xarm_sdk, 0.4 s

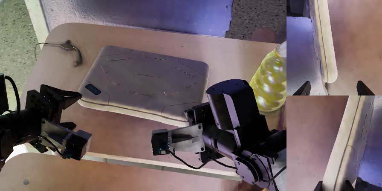R 301 -12 70, 60 47 -65, 61 26 75, 32. L 275 222 79, 72 -49 -49, -48 16 -86, 67. Camera -116 -1 706, 58 12 -80, 19 -98 -1
right.set_servo_cartesian([301.2, -11.7, 70.3, 131.1, -7.7, 121.6])
right.set_gripper_position(288)
left.set_servo_cartesian([274.9, 221.7, 79.0, -119.8, -7.0, -120.2])
left.set_gripper_position(605)

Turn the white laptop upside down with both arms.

right.set_servo_cartesian([300.3, -11.7, 74.6, 130.9, -7.8, 121.9])
right.set_gripper_position(0)
left.set_servo_cartesian([277.5, 220.9, 77.5, -120.1, -7.0, -120.1])
left.set_gripper_position(587)
